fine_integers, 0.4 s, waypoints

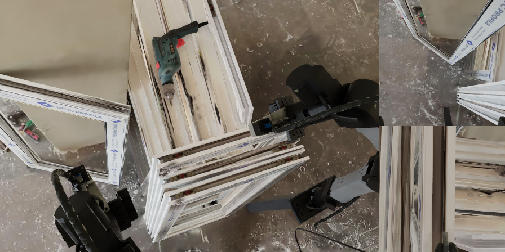R 279 -70 917, 17 42 -89, 99 -9 14, 6. L 276 350 921, 50 -1 -86, 0 -100 1, 93. Camera 225 317 1612, 17 -30 -94, -43 -88 21
27942,-7049,91679,-21009,-19721,-6243,586,27591,35030,92067,30269,57,8171,9320

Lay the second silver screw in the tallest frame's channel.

27706,-6900,90506,-21031,-20080,-5874,246,27588,35029,92063,30267,62,8167,9320
